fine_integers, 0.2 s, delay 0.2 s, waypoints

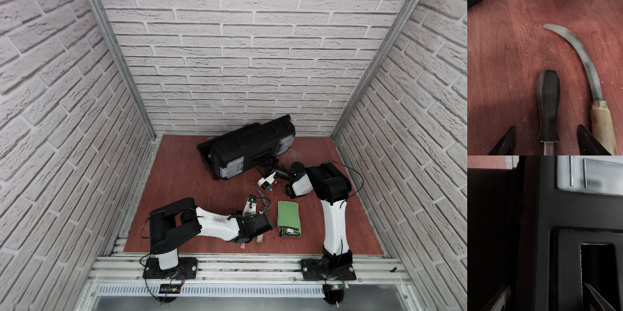R 433 -52 146, 39 92 12, -16 -6 99, 70. L 207 -6 48, 68 -15 -72, -23 -97 -1, 60. Camera -129 75 878, 64 -1 -77, 0 -100 2
43258,-5154,14585,2562,18477,20255,6998,20745,-601,4850,28193,-3334,11468,6029

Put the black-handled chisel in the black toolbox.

43230,-5135,14647,2590,18440,20217,3758,22176,-1197,2381,28039,-3428,11224,5683
